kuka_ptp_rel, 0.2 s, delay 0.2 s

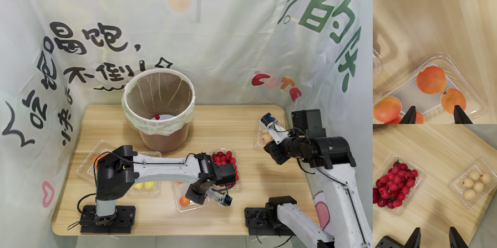R joints 7 51 66 -76 -7 -28, 189 -267 244, 47 18 -86, 56 -82 14, 34. L joints -78 109 81 -64 0 36, 71 -26 71, -1 4 -100, -91 41 2, 44. Camera -152 21 898, 54 0 -84, 1 -100 1

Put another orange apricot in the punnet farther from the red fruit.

R: GRIP(34.4)
L: PTP_REL {A1 -0.01, A2 0.75, A3 -1.20, A4 1.93, A5 -0.01, A6 0.04}
L: GRIP(43.0)
